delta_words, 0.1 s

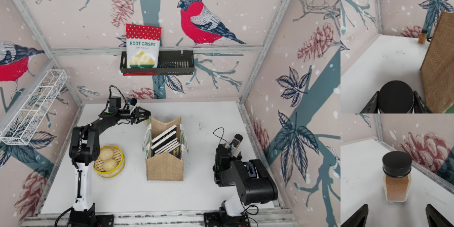R 327 848 453, 58 33 74, 79 -1 -61, 79. L -148 768 638, 97 19 14, 15 -4 -99, 45. Camera 912, -1 77 64, 100 1 0

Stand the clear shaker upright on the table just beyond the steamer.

R right 0 tipaway 0 close 1 L left 82 up 1 near 21 tipaway 2 ccw 8 close 11
